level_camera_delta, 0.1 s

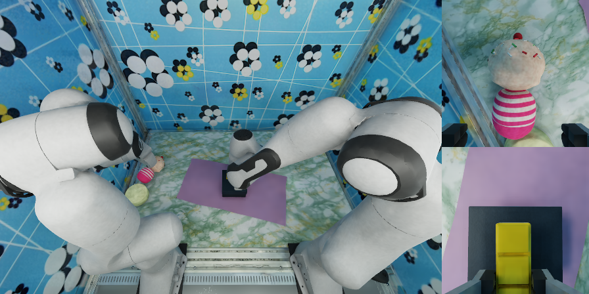R 69 760 445, -2 100 -1, 1 1 100, 28. L -398 742 513, 0 100 0, 88 0 -47, 78. Camera 881, -1 77 63, 100 1 0

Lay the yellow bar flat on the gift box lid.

R493516497501500497495 L500500500500500500499
